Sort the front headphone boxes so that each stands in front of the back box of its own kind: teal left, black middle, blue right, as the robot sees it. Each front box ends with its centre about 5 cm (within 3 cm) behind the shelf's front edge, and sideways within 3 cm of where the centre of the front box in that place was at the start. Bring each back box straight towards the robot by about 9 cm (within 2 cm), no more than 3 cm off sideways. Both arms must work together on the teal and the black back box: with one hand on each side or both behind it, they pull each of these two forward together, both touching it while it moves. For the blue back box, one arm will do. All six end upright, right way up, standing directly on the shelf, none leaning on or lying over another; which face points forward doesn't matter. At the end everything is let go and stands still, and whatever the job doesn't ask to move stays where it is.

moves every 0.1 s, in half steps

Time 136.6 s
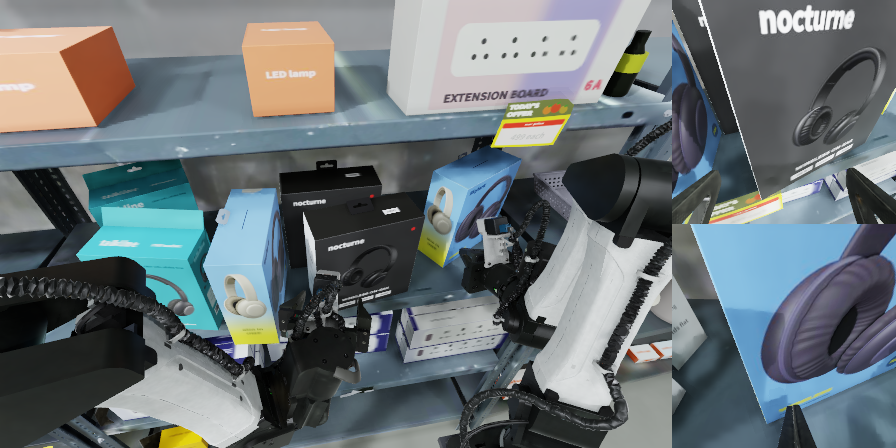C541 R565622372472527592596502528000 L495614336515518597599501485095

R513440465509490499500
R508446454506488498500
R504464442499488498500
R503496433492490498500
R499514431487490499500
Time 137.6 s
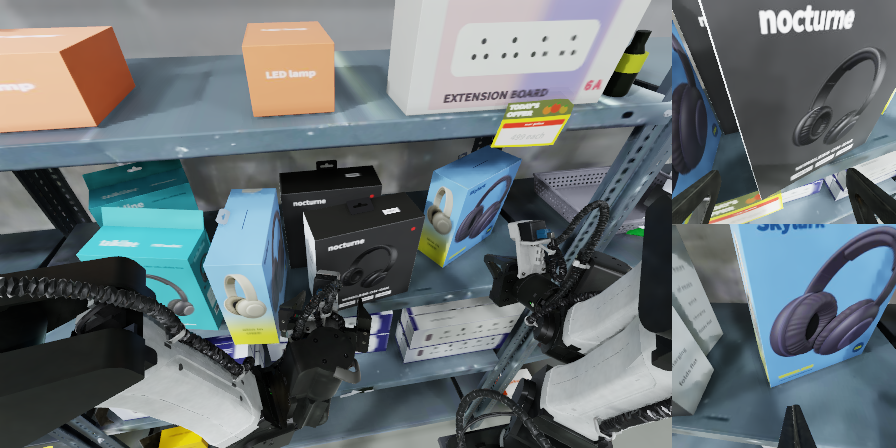C541 R570613358472527592596502529000 L495614336515518597599501485095

R493500497503492498500
R494500499503494498500
hold
hold
R501494502
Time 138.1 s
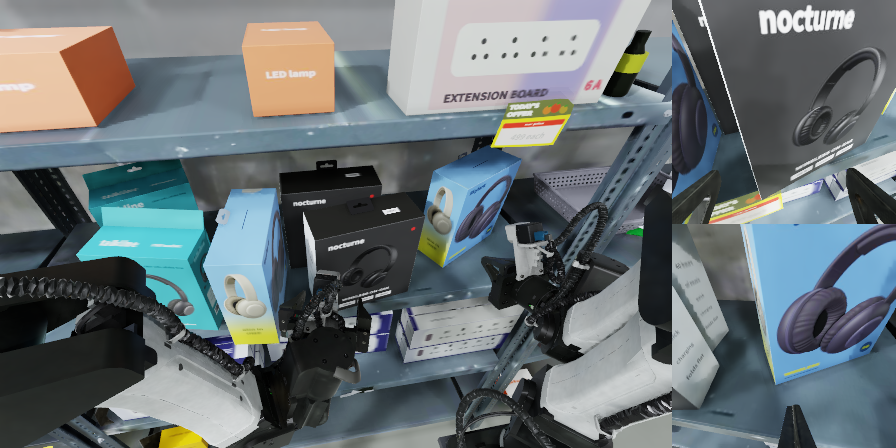C541 R569614357468528591595502532000 L495614336515518597599501485095

R501492502
R503494501
R503496501
hold
hold
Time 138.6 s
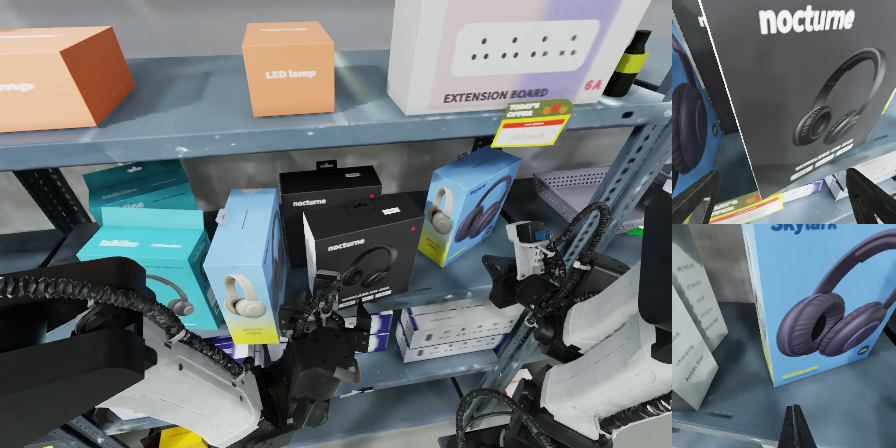C541 R569613358469526591595501532000 L495614336515518597599501485095

hold
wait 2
R522488490498512501500 L508490476501498502500
R544476480500522500500 L515480451503496501500
R568462471501536502500 L507470428503492501500
R578466465497542507500 L500456413506490498500
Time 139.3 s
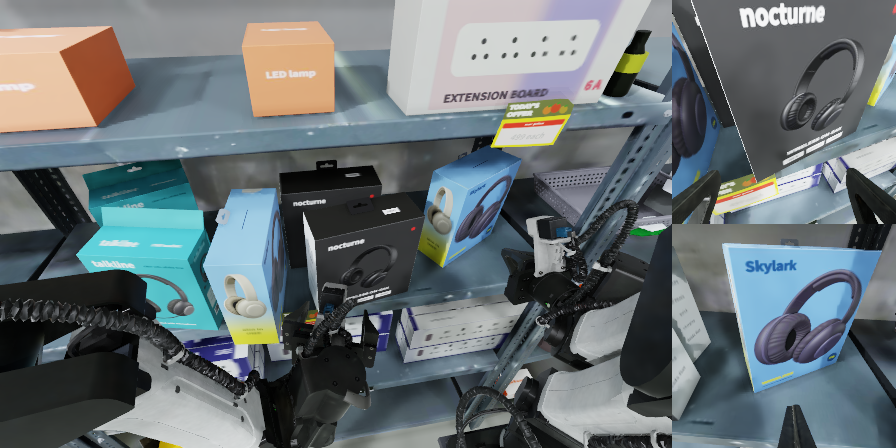C541 R577605355481521596598493521000 L498613329515518597599503484095

R585476462495552513500 L469444417508484494500
R592480462493562519500 L440444422509480496500
R601474468496570519500 L410454435509478499500
R614470472499576520500 L397456444507478500500
R628464479499580520500 L377458457510476501500
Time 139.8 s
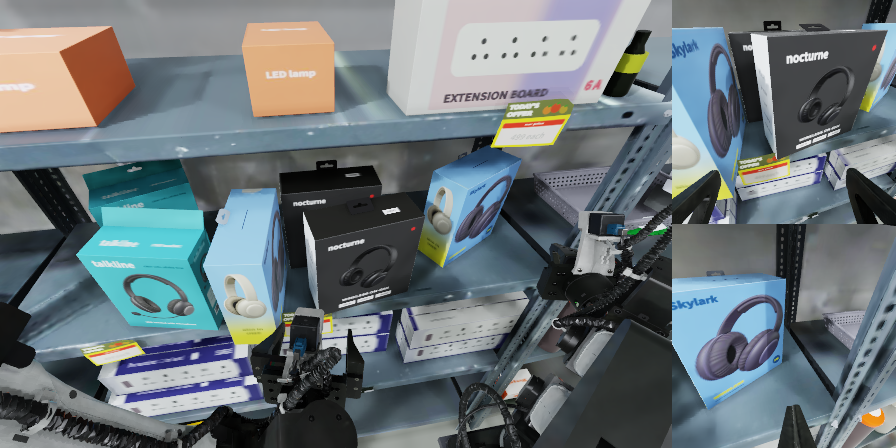C541 R593597349515517597599495486000 L488604314509513599600501491095

R640450486501584516500 L370456464510476501500
R641438494501584509500 L367462471511478502500
R637440499502580506500 L374464474511480502500
R609460501500566507500 L397474480509484503500
R585468498500554507500 L422482485508486504500
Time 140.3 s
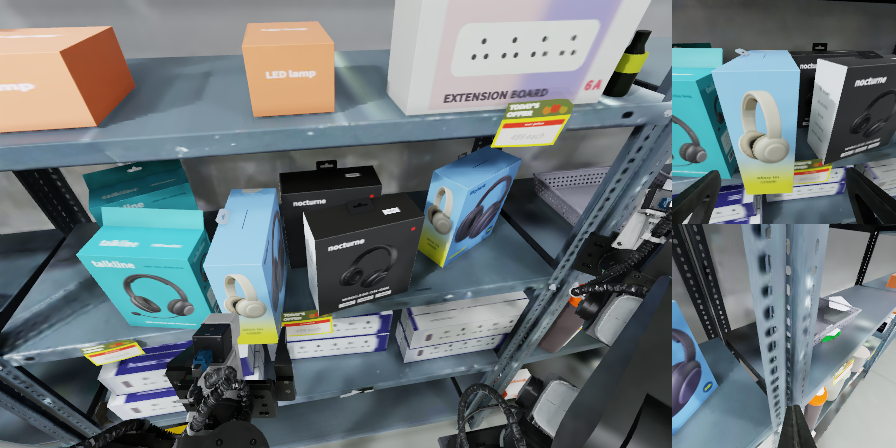C541 R613590350550520584586498450000 L467597310500508600600499500095

R554470495504538502500 L453490498506490506500
R535464495507526500500 L470498508504492507500
R522472497506516501500 L480498523503494505500
R516472502506512501500 L489496537
R514472503507510500500 L493500551
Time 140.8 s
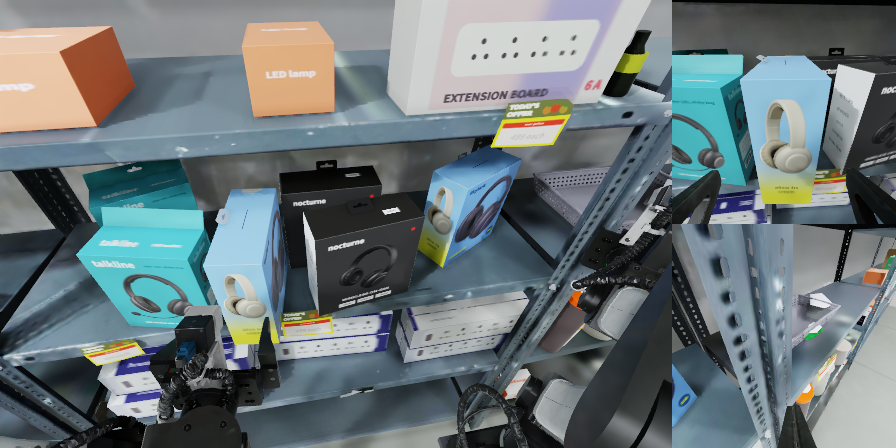C541 R619590349560521577579498439000 L461596313493506600600500507095

R512472504507508500500 L499502556
R509478503506506501500 L505500540500508500500
R506486501 L511500519500510500500
L514500503500510500500
L509502499499508503500
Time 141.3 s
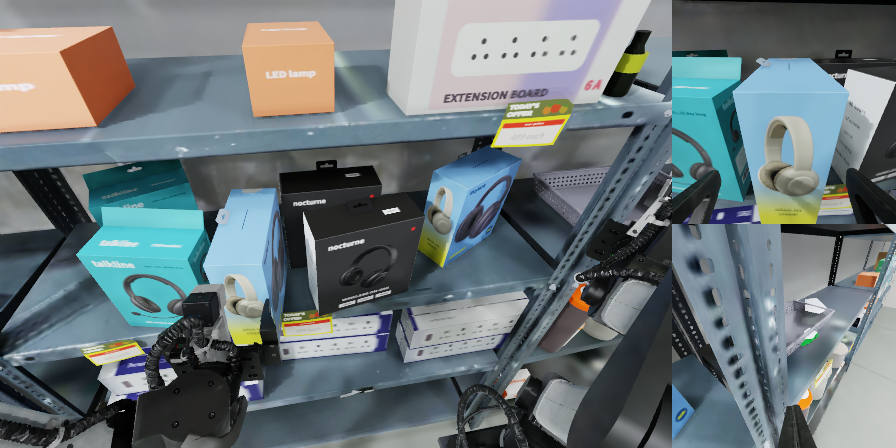C541 R620587349563519576577500436000 L460596320493505600600500507095

L506504498499506503500
L506506498499506503500
L504506499
L502506499
hold
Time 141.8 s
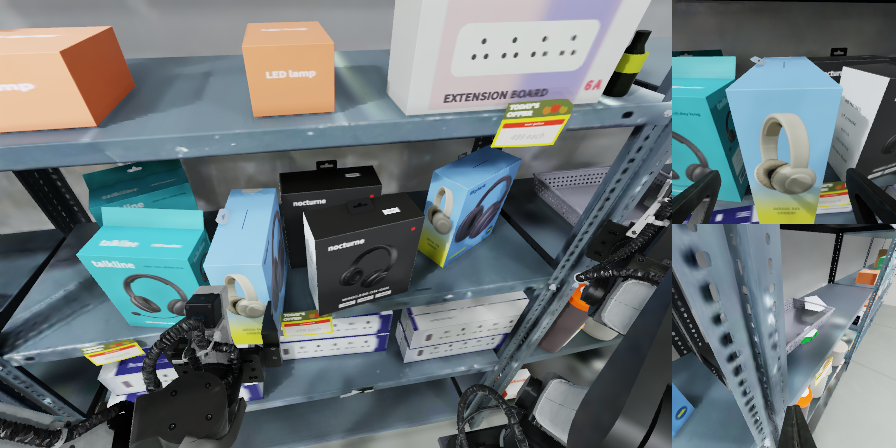C541 R620587349563520575577500436000 L461596319495506600600501505095

hold
hold
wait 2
L502500503
L503498508
L505498511
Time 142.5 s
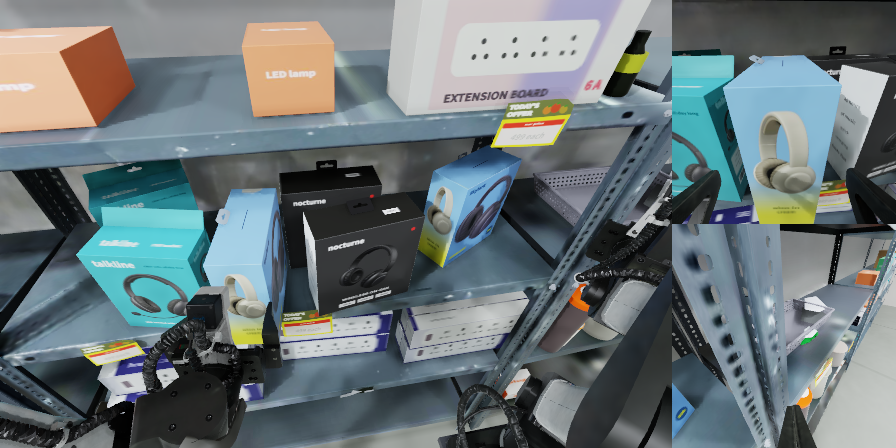C541 R620587349563519575577500436000 L461597320496506600600502504095

L506496516
L507494517
L507490517
L510488518
L510488518
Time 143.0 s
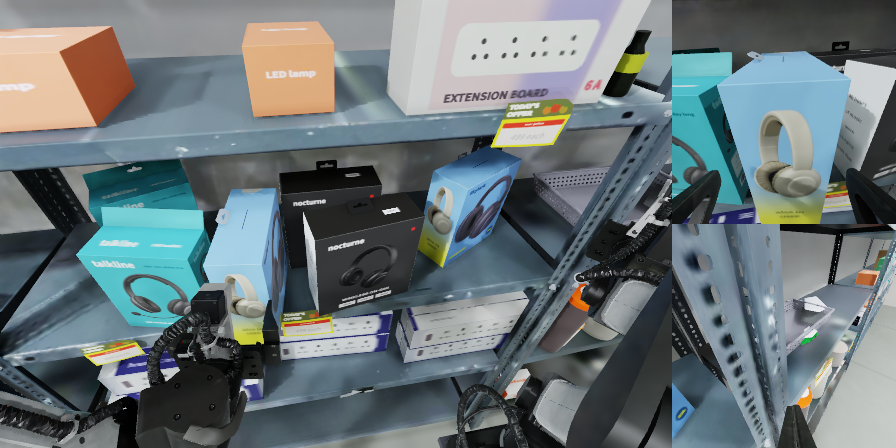C541 R620587349563519575577500436000 L460598322495507600600504504095

L511488519
L511486519503502493500
L512486521503502493500
L512486521503502493500
L512488521503500493500
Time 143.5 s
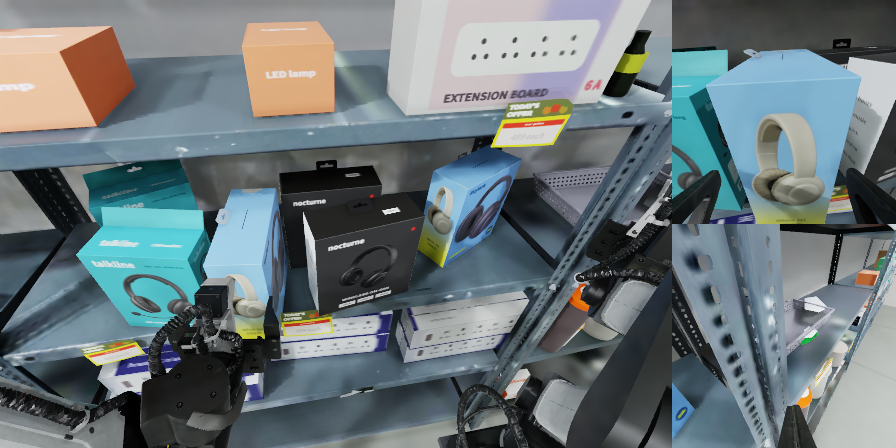C541 R620587349563519575577500436000 L460599324496507600600504504095

L510486522503500493500
L511484524503500493500
L510484525503500493500
L509486528503500493500
L510488529503500493500
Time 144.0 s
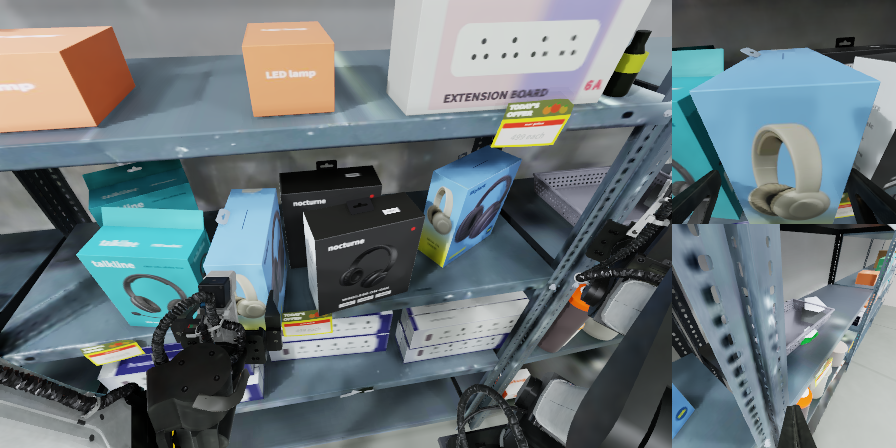C541 R620587349563519575577500436000 L460600328495508600600504504095

L511486534503500493500
L510484537504502492500
L509482542504502492500
L509484545506502494500
L511482538506502494500
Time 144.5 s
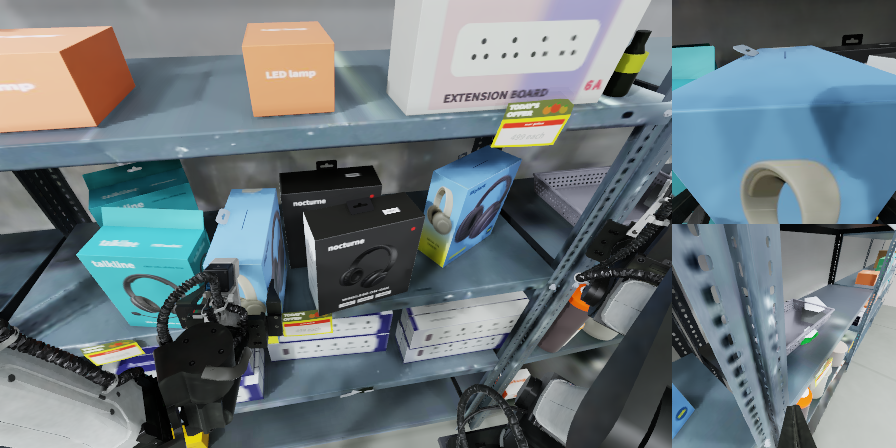C541 R620587349563519575577500436000 L459601334495508600600504505095

L512482528506502494500
L511480517504502492470
L512478511504502492470
L508480512504498492484
L507480510504498492489
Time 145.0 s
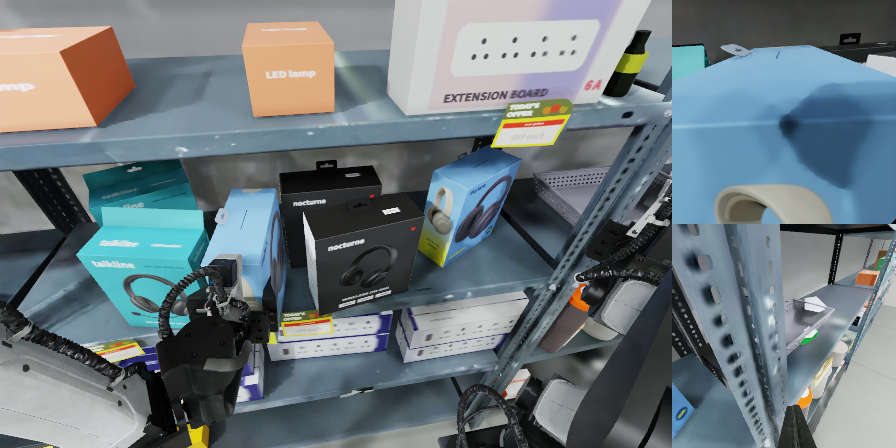C541 R620587349563519575577500436000 L460601335497508600600505503077

L507478510504498492489
L507480510504498492489
L503460508504498492490
L501442504504498492490
L498426501504500492490
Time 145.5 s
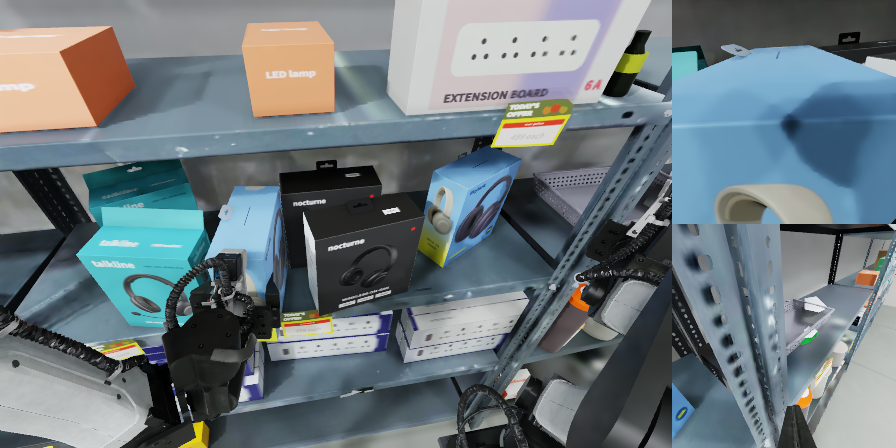C541 R620587349563519575577500436000 L461600337497509600600506503077

L497416499508500490490
L497434499508498490490
L498458501504498492490
L497474499
L497474499504498492490
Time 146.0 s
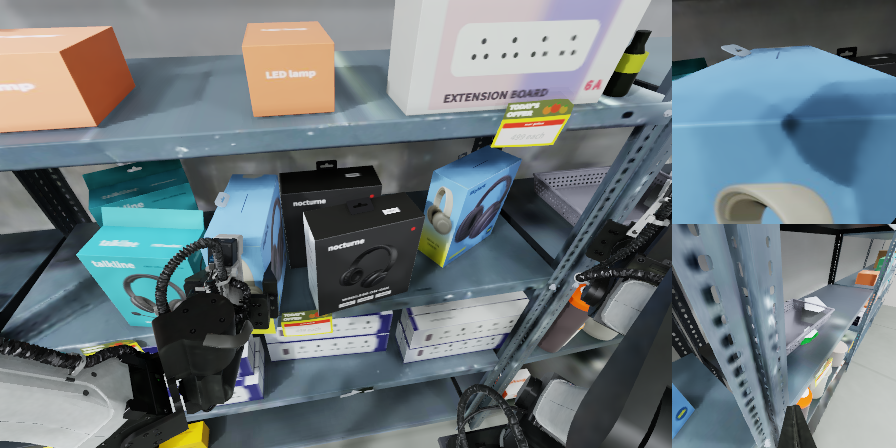C541 R620587349563519575577500436000 L461594337497510599600507503077

L497466499508498490490
L499462498508498487490
L500464500508498487490
L500470500508498490490
L500486500504498495490
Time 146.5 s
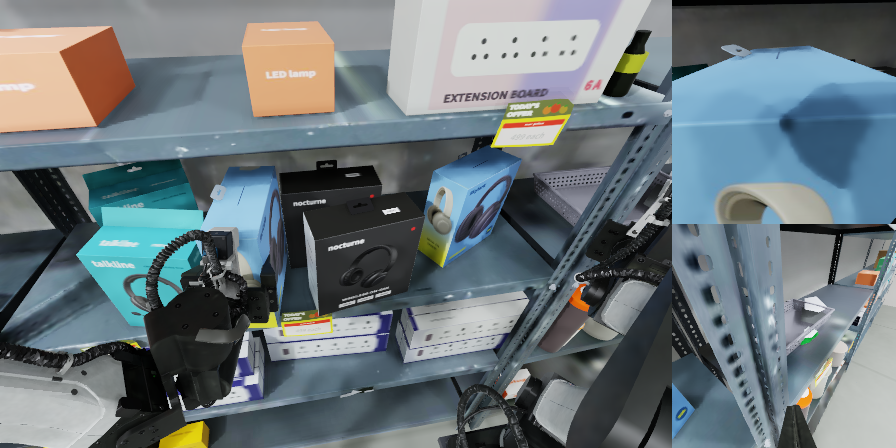C541 R620587349563519575577500436000 L461590337497507600600503503077

L499496498
L497496499
L487498485502502496490
L478498471502504496490
L475504452501508497490
L477514441498512501490
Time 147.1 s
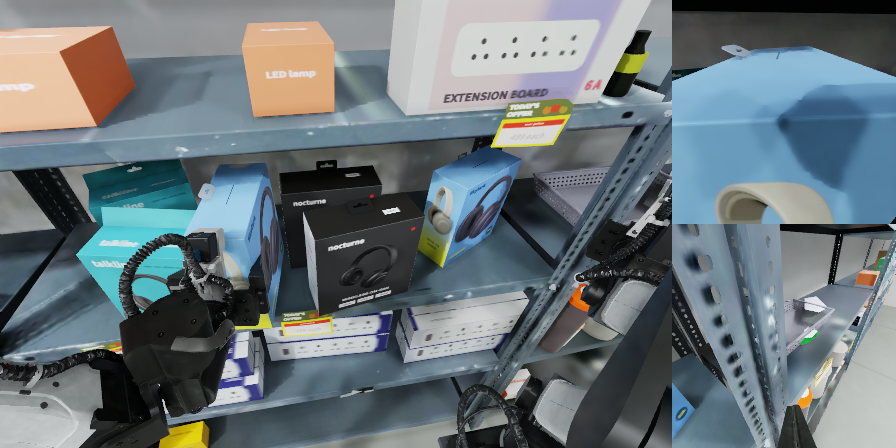C541 R620587349563519575577500436000 L458587333499505600600500501077

L488522428498518504490
L491526422496522505490
L492530409497526507490
L493530404496526508490
L497536403493528512490
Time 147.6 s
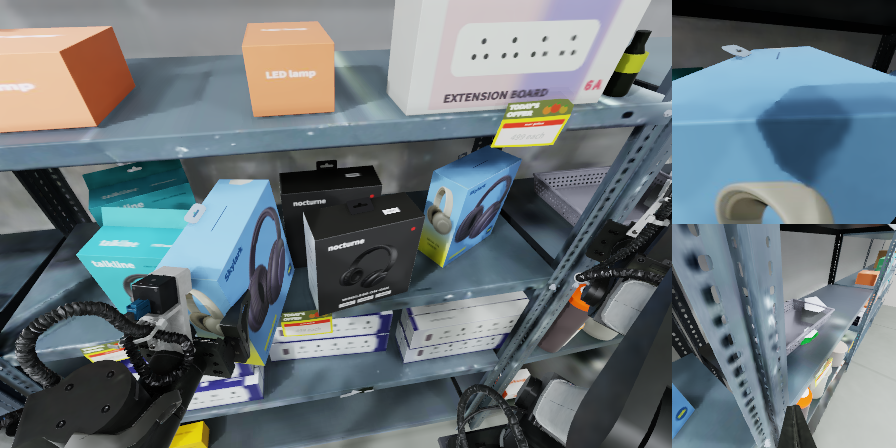C541 R620587349563519575577500436000 L458585316517502599598495483076

L499542405494526516490
L507548411493526519490
L512556415495526525490
L521556428496524527490
L525554437498520526490
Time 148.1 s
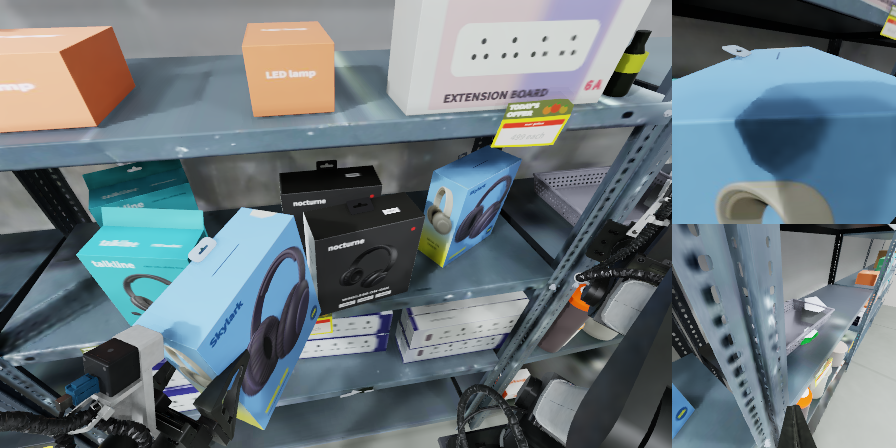C541 R620587349563519575577500436000 L464585297538502592592492462076

L535550455500518524490
L545548467501518523490
L563538482502522521490
L580520487501528512490
L603506496501534504490
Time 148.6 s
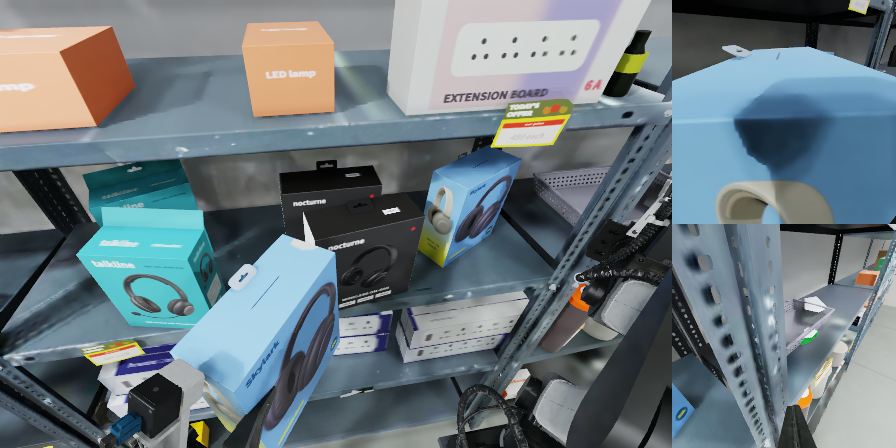C541 R620587349563519575577500436000 L473591293547506588588500453076

L615502502501538502490
L622506517502538503490
L628504525502538503490
L632500534501538502490
L633498541501536502490
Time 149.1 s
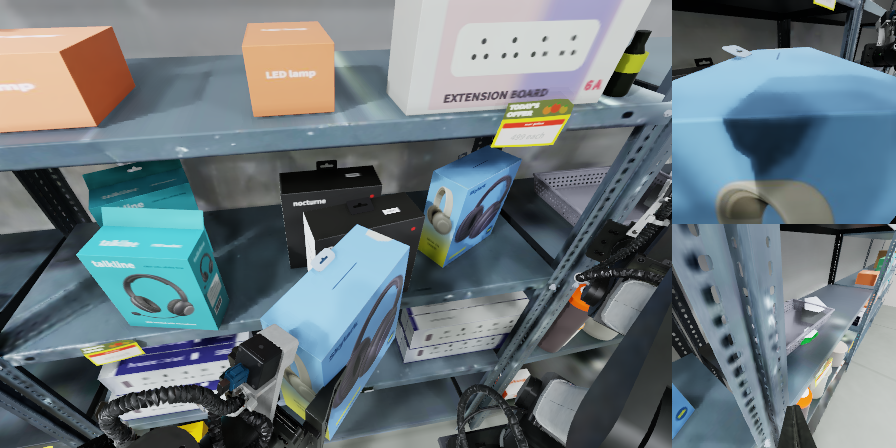C541 R620587349563519575577500436000 L494590301559507581581500441076

L629500546501534502490
L627506549501532502490
L624510552502530503490
L622514556501530504490
L622518560502528506490
